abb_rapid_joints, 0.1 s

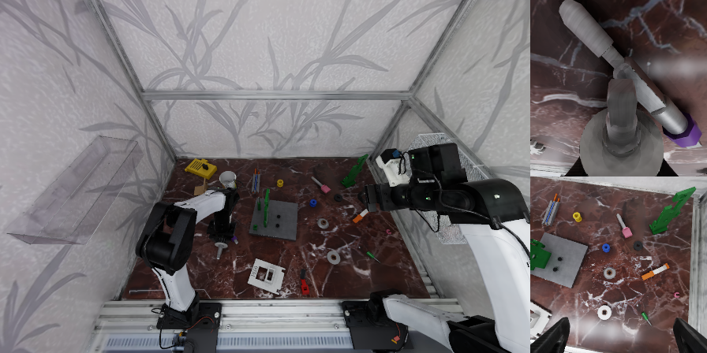R joints 10 70 97 -82 1 0, 255 -262 349, 58 9 -81, 15 -99 0, 94. L joints -18 108 66 -65 -2 -13, 245 231 30, -26 12 -96, -11 -99 -9, 40. Camera -51 61 800, 64 -1 -77, -1 -100 0
T_ROB_R: MoveAbsJ [10.0,69.7,97.2,-81.8,0.6,0.3], vmax, fine, tool0;
T_ROB_R: g_MoveTo 93.8;
T_ROB_L: MoveAbsJ [-17.5,107.6,65.9,-64.6,-1.8,-12.7], vmax, fine, tool0;
T_ROB_L: g_MoveTo 40.2;

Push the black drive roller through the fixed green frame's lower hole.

T_ROB_L: MoveAbsJ [-17.6,106.5,66.7,-66.3,-1.8,-12.8], vmax, fine, tool0;
T_ROB_L: g_MoveTo 26.8;
